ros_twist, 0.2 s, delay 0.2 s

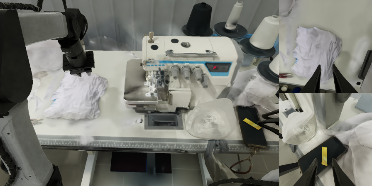R 260 -382 57, 50 58 -64, 74 -67 -3, 36. L 415 234 106, 29 6 -96, 21 -98 0, 30. Camera -79 4 560, 66 3 -75, 4 -100 -1

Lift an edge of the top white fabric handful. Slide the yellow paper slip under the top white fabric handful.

right_twist: {linear: {x: -0.002, y: -0.002, z: -0.028}, angular: {x: 0.00, y: 0.00, z: 0.00}}
right_gripper: {position: 0.036}
left_twist: {linear: {x: -0.002, y: 0.001, z: -0.054}, angular: {x: 0.00, y: 0.00, z: 0.00}}
left_gripper: {position: 0.030}
